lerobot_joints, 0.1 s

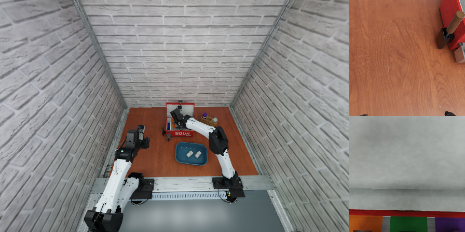R joints 42 128 109 -33 31 33, 480 13 131, 73 -2 -69, -3 -100 0, 23. L joints -7 45 46 -46 0 1, 248 268 201, 70 -9 -71, -14 -99 0, 60. Camera -124 69 906, 63 -1 -77, -2 -100 0
{"right_j1.pos": 42.1, "right_j2.pos": 127.7, "right_j3.pos": 108.6, "right_j4.pos": -32.9, "right_j5.pos": 30.5, "right_j6.pos": 32.9, "right_grip.pos": 24, "left_j1.pos": -7.2, "left_j2.pos": 44.9, "left_j3.pos": 45.7, "left_j4.pos": -45.7, "left_j5.pos": 0.0, "left_j6.pos": 0.6, "left_grip.pos": 64}

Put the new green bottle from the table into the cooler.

{"right_j1.pos": 41.9, "right_j2.pos": 129.4, "right_j3.pos": 108.9, "right_j4.pos": -31.8, "right_j5.pos": 30.9, "right_j6.pos": 32.8, "right_grip.pos": 0, "left_j1.pos": -7.2, "left_j2.pos": 44.9, "left_j3.pos": 45.7, "left_j4.pos": -45.7, "left_j5.pos": 0.0, "left_j6.pos": 0.6, "left_grip.pos": 64}
